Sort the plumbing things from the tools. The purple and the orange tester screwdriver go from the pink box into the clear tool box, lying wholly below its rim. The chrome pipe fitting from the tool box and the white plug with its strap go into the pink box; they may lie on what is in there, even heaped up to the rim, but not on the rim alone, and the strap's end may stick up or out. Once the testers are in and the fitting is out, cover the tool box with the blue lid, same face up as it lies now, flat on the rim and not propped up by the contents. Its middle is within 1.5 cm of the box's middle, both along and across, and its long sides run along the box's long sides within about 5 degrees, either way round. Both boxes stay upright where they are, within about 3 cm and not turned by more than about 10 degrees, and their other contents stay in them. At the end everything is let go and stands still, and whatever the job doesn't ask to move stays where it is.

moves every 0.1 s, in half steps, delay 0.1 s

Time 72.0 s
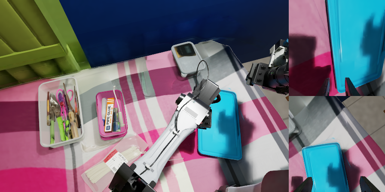C566 R599635323512592538595500469070 L556671294536593504592465484024

L511540468487498505500
L505542485492498503500
L499532493
L494534493
L495534496
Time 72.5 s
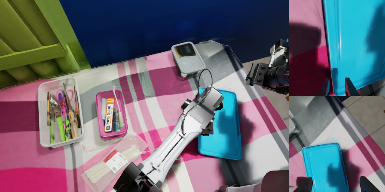C566 R599635323512592538595500469070 L558677290535594499593465486024

L494532493
L494520495
L494518495
L497516496
L495518496
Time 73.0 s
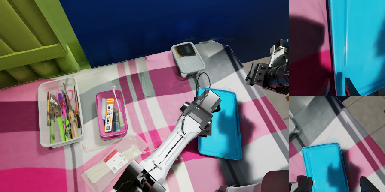C566 R599635323512592539595500469070 L558682290534594499593466486024

L495518496
L495514496
L495506496
L495504496
L495502496
